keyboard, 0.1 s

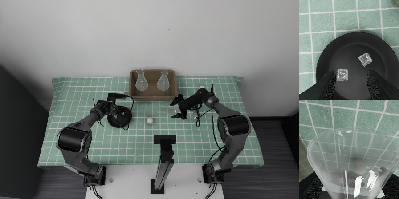R 138 915 485, -58 81 5, 7 11 -99, 71. L -194 933 495, 5 92 38, 100 -2 -7, 40. Camera 1013, 0 85 52, 100 0 0

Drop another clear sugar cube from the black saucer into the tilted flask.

R> a8 r4 s4 k4 e4 j3 x41 L> s2 x1
